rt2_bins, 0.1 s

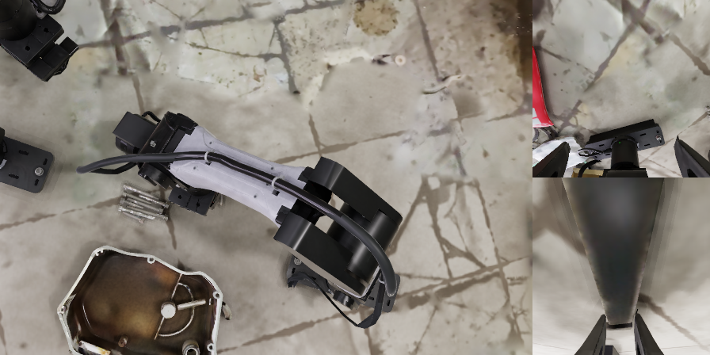R 64 -45 21, -3 -30 -95, 100 -8 0, 22. L 156 259 163, 1 -1 -100, -34 -94 0, 91. Camera -20 -8 874, 16 -14 -98, 32 -93 18

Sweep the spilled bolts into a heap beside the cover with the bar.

0 132 127 125 128 128 128 255 128 128 128 128 128 128 0
